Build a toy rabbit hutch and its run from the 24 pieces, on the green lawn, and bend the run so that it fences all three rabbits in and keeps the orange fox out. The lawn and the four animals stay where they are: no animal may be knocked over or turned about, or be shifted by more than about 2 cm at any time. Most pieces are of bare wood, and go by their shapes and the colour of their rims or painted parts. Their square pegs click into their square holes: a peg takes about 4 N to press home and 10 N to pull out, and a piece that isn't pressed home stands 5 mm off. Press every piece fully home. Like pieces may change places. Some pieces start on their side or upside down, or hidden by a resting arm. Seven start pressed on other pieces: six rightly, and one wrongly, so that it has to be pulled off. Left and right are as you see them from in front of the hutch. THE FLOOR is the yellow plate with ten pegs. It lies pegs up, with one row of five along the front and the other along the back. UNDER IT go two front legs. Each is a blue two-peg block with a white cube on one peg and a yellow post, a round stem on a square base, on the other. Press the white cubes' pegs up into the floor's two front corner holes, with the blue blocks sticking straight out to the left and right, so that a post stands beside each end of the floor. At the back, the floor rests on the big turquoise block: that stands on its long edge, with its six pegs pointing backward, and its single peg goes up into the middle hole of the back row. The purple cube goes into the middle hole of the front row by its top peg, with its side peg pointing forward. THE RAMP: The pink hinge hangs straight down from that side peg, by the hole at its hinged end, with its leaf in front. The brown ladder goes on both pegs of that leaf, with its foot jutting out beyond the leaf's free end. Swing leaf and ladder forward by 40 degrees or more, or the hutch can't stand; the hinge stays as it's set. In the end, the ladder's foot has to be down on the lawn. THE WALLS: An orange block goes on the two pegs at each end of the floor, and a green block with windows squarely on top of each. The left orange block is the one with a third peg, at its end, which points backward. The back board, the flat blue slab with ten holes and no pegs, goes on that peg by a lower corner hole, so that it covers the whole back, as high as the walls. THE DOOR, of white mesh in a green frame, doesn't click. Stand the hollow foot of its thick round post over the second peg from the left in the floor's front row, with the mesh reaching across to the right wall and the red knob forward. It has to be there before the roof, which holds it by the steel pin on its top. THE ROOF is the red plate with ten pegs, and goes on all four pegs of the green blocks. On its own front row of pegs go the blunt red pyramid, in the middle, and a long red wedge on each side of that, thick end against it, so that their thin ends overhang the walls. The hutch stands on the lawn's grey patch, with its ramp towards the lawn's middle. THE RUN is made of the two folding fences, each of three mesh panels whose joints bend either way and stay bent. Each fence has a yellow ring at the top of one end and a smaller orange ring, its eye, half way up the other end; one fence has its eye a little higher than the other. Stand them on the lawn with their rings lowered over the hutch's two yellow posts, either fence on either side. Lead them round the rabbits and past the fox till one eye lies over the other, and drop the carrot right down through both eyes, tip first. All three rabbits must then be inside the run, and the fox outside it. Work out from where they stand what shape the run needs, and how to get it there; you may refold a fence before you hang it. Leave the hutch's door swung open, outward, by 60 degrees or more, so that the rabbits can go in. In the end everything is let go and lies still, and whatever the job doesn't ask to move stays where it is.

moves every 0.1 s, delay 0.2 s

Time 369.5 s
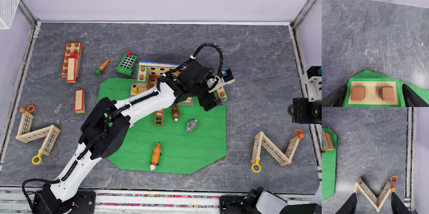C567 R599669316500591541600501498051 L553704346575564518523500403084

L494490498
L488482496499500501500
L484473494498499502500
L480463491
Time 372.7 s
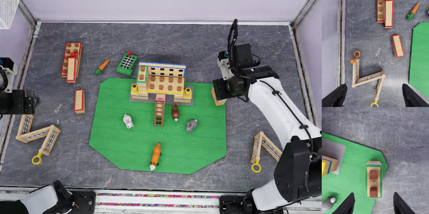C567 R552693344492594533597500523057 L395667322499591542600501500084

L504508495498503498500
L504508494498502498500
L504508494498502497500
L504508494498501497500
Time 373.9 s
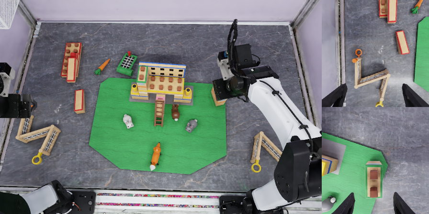C567 R552693344492594533597500523057 L393670321501591541600500497084

hold
hold
hold
hold
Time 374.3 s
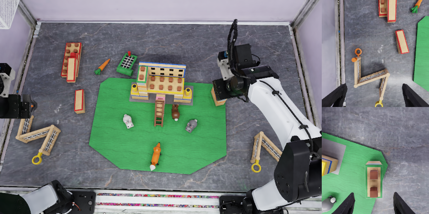C567 R552693344492594533597500523057 L393670320501591541600500497084

hold
R499505505501500500500
R498511509
R497521511
R497531511
R498531508
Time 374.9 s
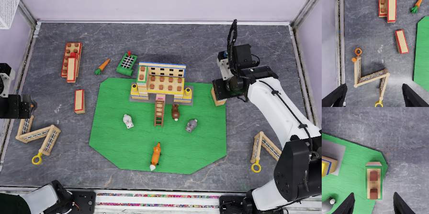C567 R552695345492594534597500523057 L393670320501591541600500497084

R498525507501500500500
R498512508
R498504508
R498501507
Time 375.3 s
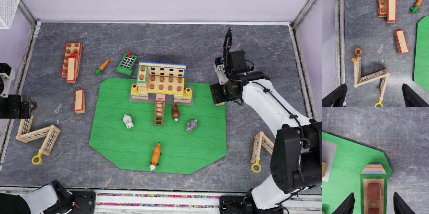C567 R552704345492595531597500523057 L393670320501591541600500497084

R499501505
R499502503
R500502501
hold
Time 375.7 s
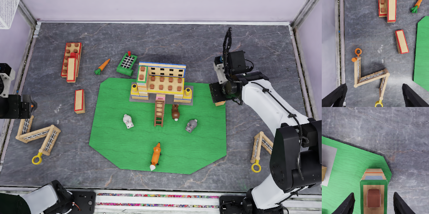C567 R552704347492594533597500523057 L393670320501591541600500497084

hold
hold
hold
R500500500499500500460
R500500500499500500460
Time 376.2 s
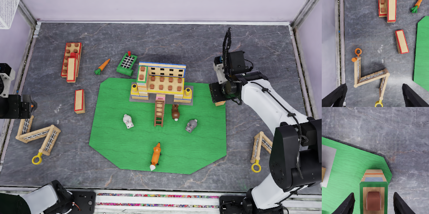C567 R552704347492594534597500523057 L393670320501591541600500497084

R500499500500500500461
R500499500500500500469
R500499500500500500469
R500499500500500500469
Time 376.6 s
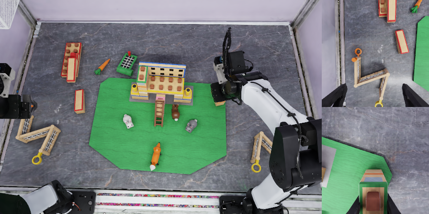C567 R552704347492594533597500523031 L393670320501591541600500497084

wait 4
R501490494497500499490
R501480488494500498490
R494465485492504498490
R487454484492508498490
R480441482492512497490
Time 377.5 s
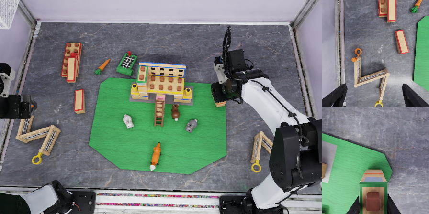C567 R551702345493595529597500523031 L393670320501591541600500497084

R478435478490515496490
R477432479491517495490
R477436479491517493490
R466438496499519498490
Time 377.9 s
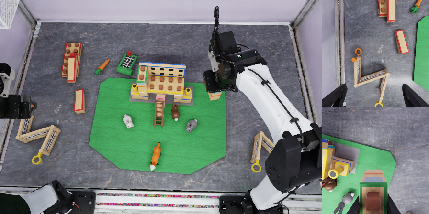C567 R540678345495596527599501514031 L393670320501591541600500497084

R454437514509520503490
R451466512509516502490
R453497502505512500490
R470528498500509498490
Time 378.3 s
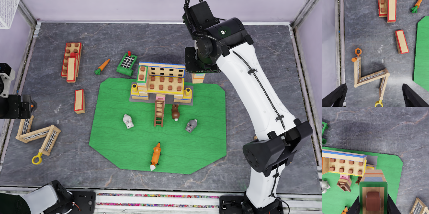C567 R522656351495592538600505501031 L393670320501591541600500497084

R482538508501508499490
R496537511502507499490
R503530511504506500490
R505519509505504500490
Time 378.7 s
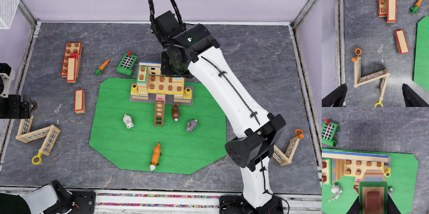C567 R512670348500595531600501496031 L393670320501591541600500497084

R507510507505503501490
R505493508507502502490
R505485508508502503490
R505482507507502503490
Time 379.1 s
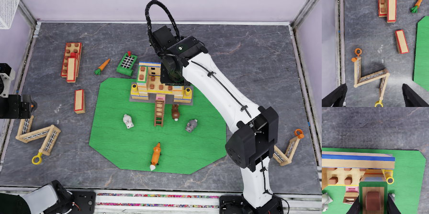C567 R512681348503596528600498495031 L393670320501591541600500497084

R507483505506502502490
R507484505506502501490
R507485505506502501490
R506486504505502501490
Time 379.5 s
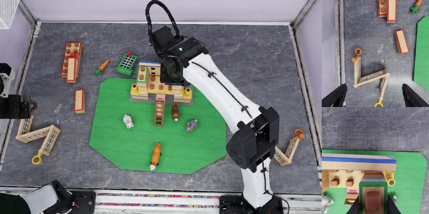C567 R512680349502595530600500494031 L393670320501591541600500497084

R505491503503501501490
R502497502
R500502501
R500504500
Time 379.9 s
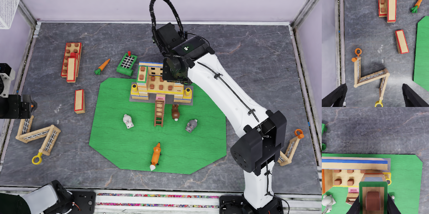C567 R514676350501594535600501493031 L393670320501591541600500497084

R499504500
R499504500
R499503500
R499503500
R499503500
R499503500
R499503500
R501507501500501499490
R502512502500502499490
R502516502
R502516502
R501509503
